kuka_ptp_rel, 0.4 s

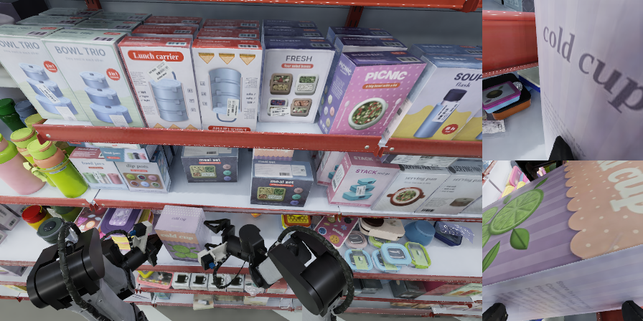R joints 38 106 27 64 -26 -73, 280 86 290, 41 88 -22, 44 2 90, 89. L joints 34 101 7 68 68 17, 283 231 271, 79 -59 -16, -57 -81 12, 0. Camera -62 -31 1005, 70 2 -72, 4 -100 2

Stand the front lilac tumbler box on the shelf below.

R: PTP_REL {A1 2.41, A2 13.13, A3 2.17, A4 9.26, A5 3.11, A6 1.62}
R: GRIP(88.5)
L: PTP_REL {A1 2.42, A2 15.14, A3 3.72, A4 -1.98, A5 0.53, A6 12.54}
L: GRIP(0.5)
